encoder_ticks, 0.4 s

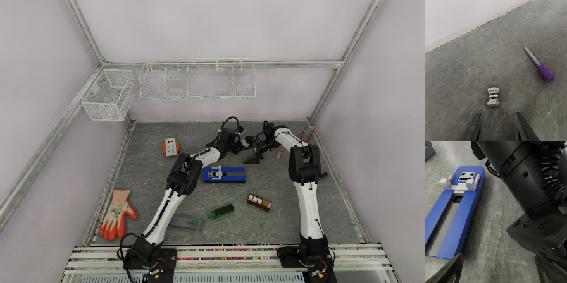R joints 7 145 119 -67 -58 -91, 456 -106 51, -12 84 -52, 99 12 -3, 83. L joints -33 149 114 4 9 6, 561 -94 32, 62 -59 -52, -69 -72 -1, 37. Camera -118 54 881, 63 0 -78, -1 -100 -1
2123,3692,3404,1289,1387,1018,83,1673,3739,3348,2088,2149,2115,37

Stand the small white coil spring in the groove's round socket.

2036,3516,3242,1350,1482,1092,84,1676,3734,3344,2077,2146,2114,36
